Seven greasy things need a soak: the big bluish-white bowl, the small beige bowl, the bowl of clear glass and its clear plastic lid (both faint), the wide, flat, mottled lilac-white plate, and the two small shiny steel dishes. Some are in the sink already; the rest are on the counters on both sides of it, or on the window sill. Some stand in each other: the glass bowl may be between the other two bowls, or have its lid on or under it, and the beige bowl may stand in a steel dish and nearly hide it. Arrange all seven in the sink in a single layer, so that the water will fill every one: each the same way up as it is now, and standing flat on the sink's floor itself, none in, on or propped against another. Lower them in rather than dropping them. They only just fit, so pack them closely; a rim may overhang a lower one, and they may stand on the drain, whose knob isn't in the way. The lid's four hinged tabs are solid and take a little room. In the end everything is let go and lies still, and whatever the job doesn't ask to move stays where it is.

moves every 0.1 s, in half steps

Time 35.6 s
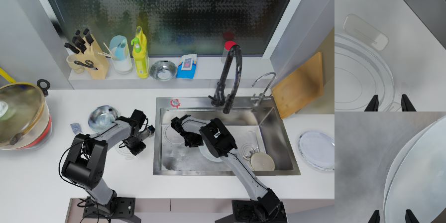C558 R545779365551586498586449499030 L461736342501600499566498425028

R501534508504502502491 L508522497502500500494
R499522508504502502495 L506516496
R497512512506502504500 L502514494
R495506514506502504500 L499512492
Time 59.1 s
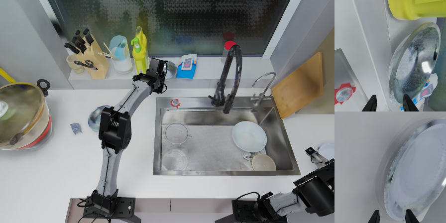C558 R673730313548584527574446540031 L489706424514574566515432572033

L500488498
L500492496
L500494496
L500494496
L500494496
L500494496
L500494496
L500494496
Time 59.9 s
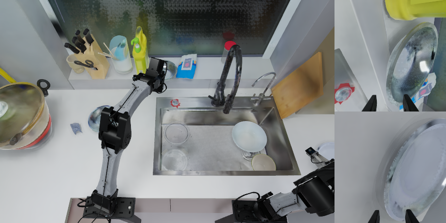C558 R673730313548584527574446540031 L489705424514573567515432571033

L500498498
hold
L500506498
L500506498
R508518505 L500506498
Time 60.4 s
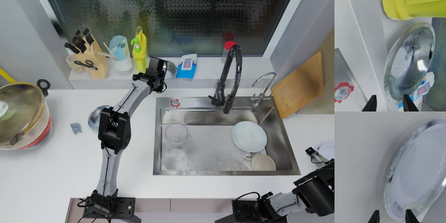C558 R673730313547584527574446540032 L489704424514573567515431571033

R517538509 L502506498
R519546509 L502506498
R521540510 L502504498
R519518509502500494491 L502504500
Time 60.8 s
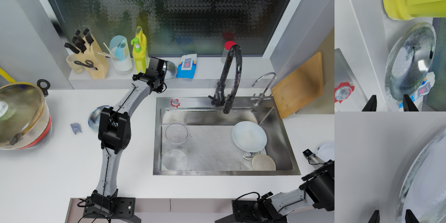C558 R673738314544586525576449541030 L489704424514573567515432571033

R519506509503500492491 L502504500
R515500509503500492495
R513500509502500494500
R510502507
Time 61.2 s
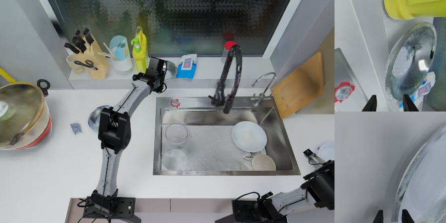C558 R675738314546585525575447540023 L489704424515573567515432572033

R508502507
R508500507
R508500507
R506500504502500498477
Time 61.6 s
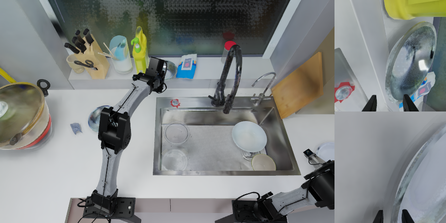C558 R675739314547585526574447540016 L489704424515573567515432572033

R506500502502500498477
R504498502502500498492
R494504498
R494504500
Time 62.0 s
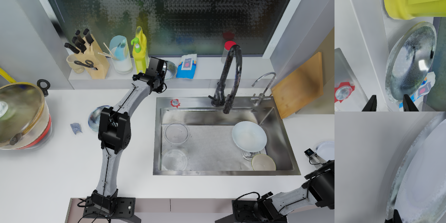C558 R677738315548583526574445539002 L489704424515573567515432572033

R494504500
R496488500
R496472500
R496454500
R496438500
R504442502
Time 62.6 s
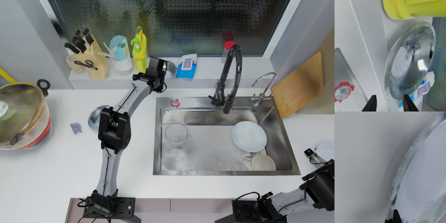C558 R674736314544586525576449540002 L489704424515573567515432571033

R512448507502500494498
R517456509505500490498
R521460510505500488498
R525458512505500486498
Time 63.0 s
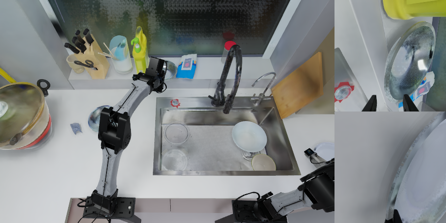C558 R673736313542587524577451541002 L489704424515573567515432571033

R525458512505500486498
R525460512505500486498
R519470509505500490498
R512486505502500494498
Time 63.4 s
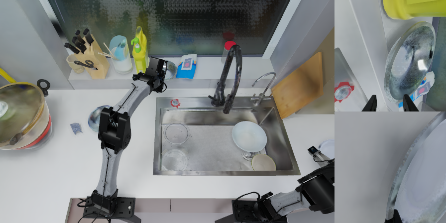C558 R675730314547585526575447540002 L489704424515573567515432571033

R506498502
hold
hold
hold
hold
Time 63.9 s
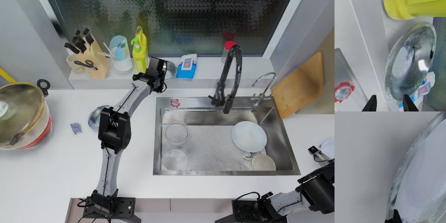C558 R676730314547584526574446540002 L489704424515573567515432572033

hold
hold
hold
R498504500
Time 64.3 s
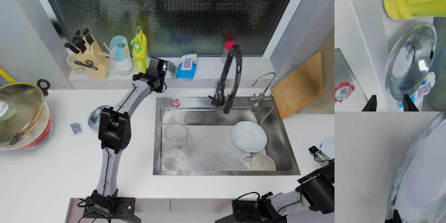C558 R676730315548584526574445539002 L489704424515573567515432572033

R498504500
R498504500
R473488510500498500498 L503516512
R450474522498496500498 L504534524
R450474520 L504534522
R433482517500500502498 L503530518500498500495
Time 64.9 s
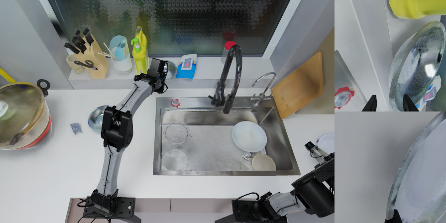C558 R673725319550582529570442543002 L490710426514575565516433573032

R421500510498502504498 L501514514502498498495
R403510511496502506498 L501502518506498496500
R401508517 L501498516506498496494
R409506515498506502498 L501500514504500498494
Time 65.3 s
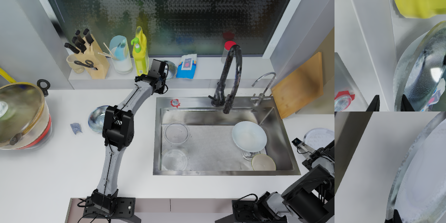C558 R659724325549581531567442546002 L490712427514574565516433573025

R409508513498506500498 L499502512
R436512499498510502498 L497500510
R438514495498510502498 L497500508
R436516499498510500498 L497498508
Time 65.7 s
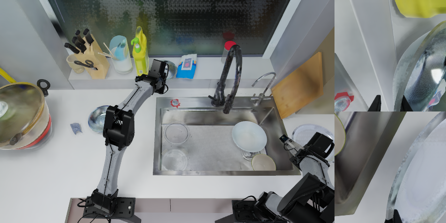C558 R648724329550580532565441547002 L490713428514574565516433573023

R417520506496508498498 L497498508
R438516501498508500498 L497498508
R446518496498512498498 L497498508
R444522494498512496498 L497496508
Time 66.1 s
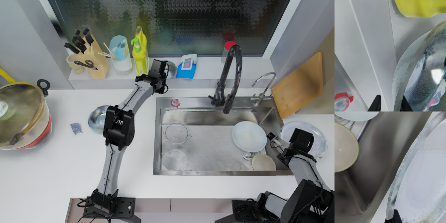C558 R636726333550580534563440549002 L491713428514574566515433573023

R428526501498508494498 L496496506
R448520496498510496498 L498496504
R456518495500514496498
R452520496498514494498
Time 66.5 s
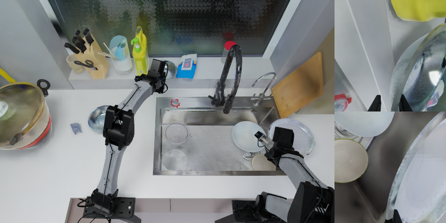C558 R625728337550578537561438550002 L490712429514574566515432572023

R434528501496508494498
R452524493494510496498
R461524491496512494498 L500500500502500500476
R458524495496512494498 L500500500502500500476
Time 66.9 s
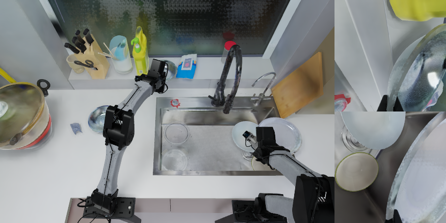C558 R614732340549579537559438552002 L490712429515573567515432572006

R442528504497508492498 L500502498500500500492
R460516503498508494498 L498502496500500500495
R464514503501510492498 L498502496500500500495
R462518505501510492498 L500502496500500500495
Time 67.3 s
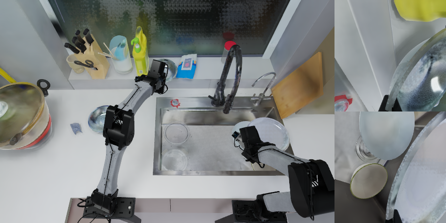C558 R604736343548579538557439555002 L490713429514574566515432572005

R445528506499504492498 L500494500
R464522499498506494498 L500494498
R468520500500506494498 L500494498
R462524505500506494498 L500494498
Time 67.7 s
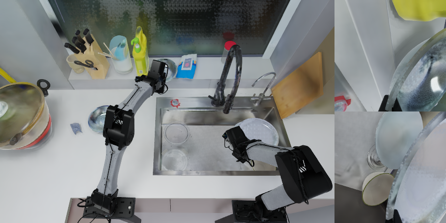C558 R595740344547580538557440557002 L490713429515573567515432571005

R443534510498500494498 L498494496
R464524505500502494498 L498494496
R468524506502504494498 L498486496
R463528507502502496498 L498478496
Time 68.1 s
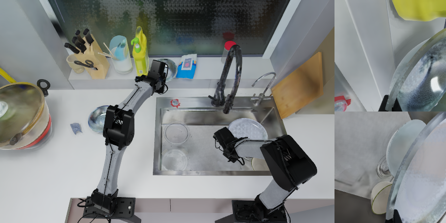C558 R584746347544581539555441560002 L490713429515573567515432571005

R445540510500498496498 L498470496
R464530503 L500470496
R466532505500500498498 L500456498
R462536505500500498498 L500442502
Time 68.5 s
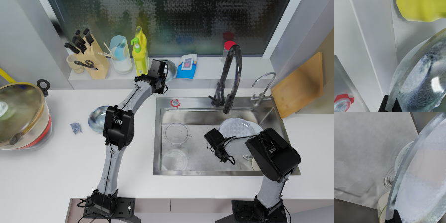C558 R575752350542581541553442562002 L490712428514575565515434573005

R447548508498496500498 L502430504
R462536501 L504440506
R464536501500498500498 L502460504
R462540503500496502498 L502476502
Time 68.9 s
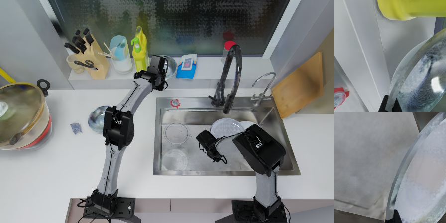C558 R566758352538582543552443564002 L490707428514574565515433573005

R447554506500494502498 L502480502
R464542499 L502476506
R464544501498496502498 L503474508
R462546505500496502498 L503476508
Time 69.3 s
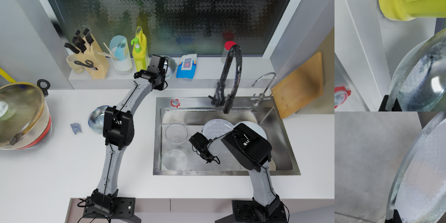C558 R558764354533583545550444566002 L490707428514575565515434573005

R449560508500492502498 L504480506
R466548500 L502494502
R494556504
R517562509498500498498
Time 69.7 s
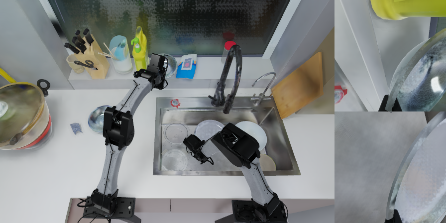C558 R550772357527583548549445567002 L490704429514573566515432572005

R525566512
R531564508496500496498
R527552508
R522544508
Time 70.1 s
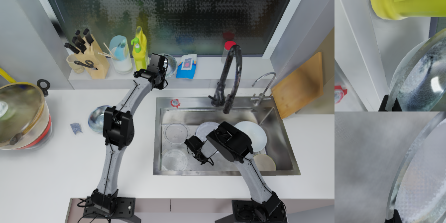C558 R552781359527584548550446568002 L490704429514573566515432572005

R522540504498500494498
R522532498496500494498
R524530496497502492498
R523528492497502492498
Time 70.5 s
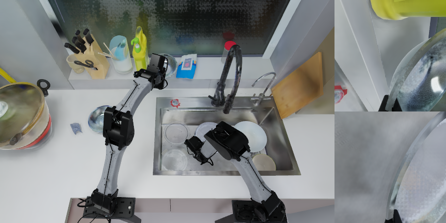C558 R552785360526584548550446568002 L490704429514573566515432572005

R523528492497502492498
R525528488495502492498
R527528488495502492498
R525524488495502492498
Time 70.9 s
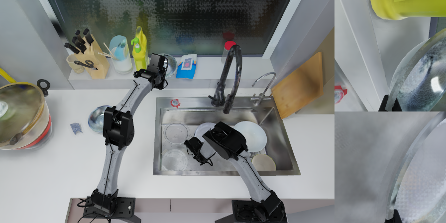C558 R551788361526583549550445567002 L490704429514573566515432572005

R525520488495502492498
R525514488495502492498
R525512488495502492498
R525512488495502492498
R525512488495502492498
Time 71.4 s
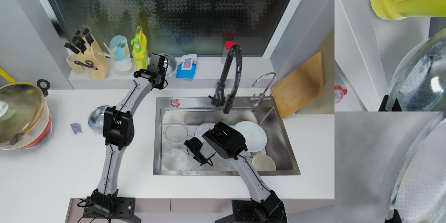C558 R552789361526584548550445568002 L490704429514573566515432572005

R523512488495502492498
R517508489496502494498
R513506489496502494498
R511504491
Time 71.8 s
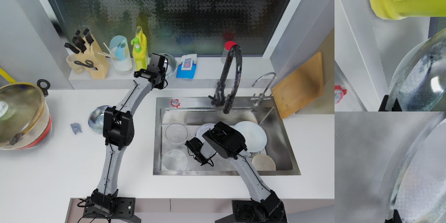C558 R554790360528583548548445568002 L490704429515573567515432572005

R509504491
R507504492
R502502496
R502502496
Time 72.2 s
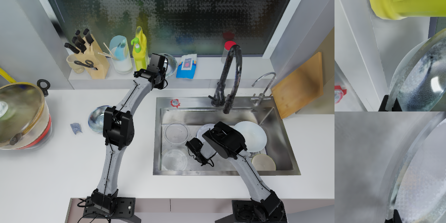C558 R554790360529583547548445568002 L490704429515573567515432572005

R502502496
R502502496
R502502496
R502502496
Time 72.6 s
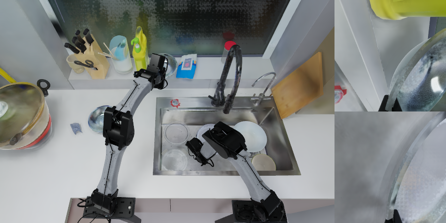C558 R554790360529583547548445568002 L490704429515573567515432572005

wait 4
R500502496498500500522
R500502498498500500522
R500500498500500500516
R496496504
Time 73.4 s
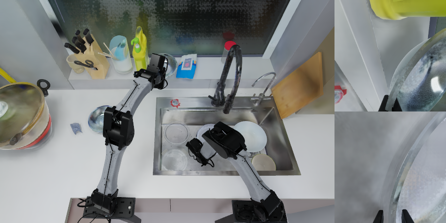C558 R555790359530583546548445568023 L490704429515573567515432572005

R496496504
R496498504
R489482507
R481468509
R478452504
R472436502
R479418509506498506500
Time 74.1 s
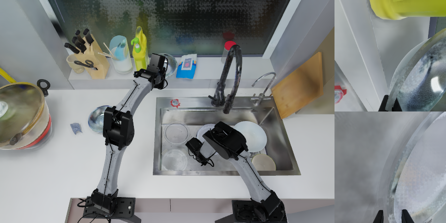C558 R554787358531584545548445569023 L490704429515573567515432572005

R495410512504498506500
R527414518502498504511
R544422527502498504511
R544442527500498504506
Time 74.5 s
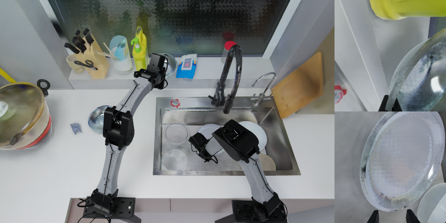C558 R559776360531583546551445566033 L490704429515573567515432572005

R556438532500494504500 L504472472498508502495
R561428537500490506500 L508442442494516502495
R563418539501488508500 L514442417492524503495
R559416544503490508500 L517448403492528503495
